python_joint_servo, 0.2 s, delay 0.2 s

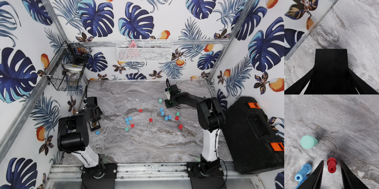R joints 18 119 79 -25 0 0, 454 -161 31, 41 13 -91, 30 -96 0, 41. L joints 9 97 49 -12 -16 -22, 363 414 51, 42 37 -83, 60 -80 -5, 67. Camera -130 45 881, 63 0 -77, -1 -100 -2
right.servo_j([0.315, 2.068, 1.382, -0.436, 0.005, -0.002])
right.gripper.move(0.041)
left.servo_j([0.160, 1.685, 0.856, -0.218, -0.288, -0.388])
left.gripper.move(0.067)

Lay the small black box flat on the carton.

right.servo_j([0.313, 2.075, 1.381, -0.429, -0.002, -0.002])
right.gripper.move(0.040)
left.servo_j([0.258, 1.518, 0.684, -0.082, -0.118, -0.173])
left.gripper.move(0.026)
